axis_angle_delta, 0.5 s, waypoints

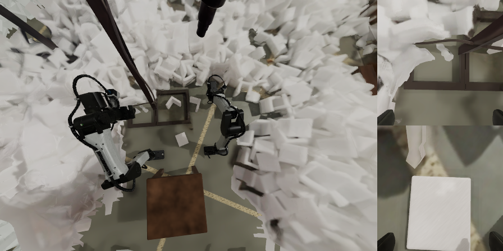R 438 -300 61, 34 -43 -84, -79 -61 -1, 94. L 275 308 316, 46 -1 -89, 3 -100 2, 94. Camera 65 -6 894, 17 -5 -98, -8 -100 4

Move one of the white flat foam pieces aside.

right position: 0.2 -0.3 -4.4; rotation: -0.60 0.28 -0.75 3.1
